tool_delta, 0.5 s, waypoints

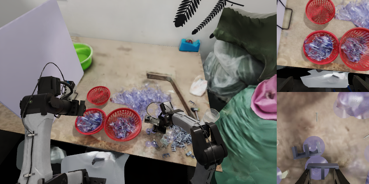R 116 853 399, -42 90 11, 24 0 97, 35. L -296 562 364, 4 87 50, 100 -1 -6, 92. Camera 879, 1 77 64, 100 -1 0

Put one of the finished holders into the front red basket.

R515501457499500500494 L500500500500500500500
